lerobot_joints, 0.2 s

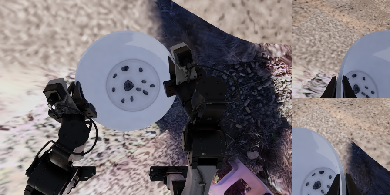R joints 0 109 136 -62 -17 -11, 492 -179 388, 77 30 -56, 35 -94 -2, 11. L joints -31 101 127 -66 -31 -28, 418 84 393, 83 11 -54, 17 -98 5, 11. Camera 428 -104 948, -7 -1 -100, 0 -100 1
{"right_j1.pos": -0.1, "right_j2.pos": 108.7, "right_j3.pos": 135.6, "right_j4.pos": -62.3, "right_j5.pos": -17.1, "right_j6.pos": -11.5, "right_grip.pos": 12, "left_j1.pos": -31.0, "left_j2.pos": 100.5, "left_j3.pos": 127.1, "left_j4.pos": -65.8, "left_j5.pos": -31.2, "left_j6.pos": -27.6, "left_grip.pos": 12}

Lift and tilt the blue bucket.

{"right_j1.pos": -0.1, "right_j2.pos": 108.9, "right_j3.pos": 134.8, "right_j4.pos": -63.8, "right_j5.pos": -17.4, "right_j6.pos": -11.3, "right_grip.pos": 0, "left_j1.pos": -31.4, "left_j2.pos": 101.1, "left_j3.pos": 126.2, "left_j4.pos": -67.9, "left_j5.pos": -31.5, "left_j6.pos": -27.0, "left_grip.pos": 0}
